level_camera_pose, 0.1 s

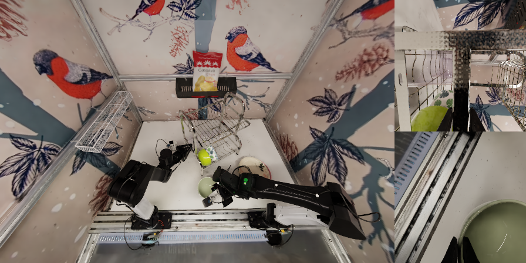R 75 693 132, -48 87 -10, -43 -14 89, 6. L -50 651 419, 69 10 72, 8 -100 6, 19. Camera 797, -1 77 64, 100 1 0
R519673283452587490457486589006 L487663355569510572508400506019

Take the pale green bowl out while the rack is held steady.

R521676282456589490457489590000 L487663355569510572508400506005
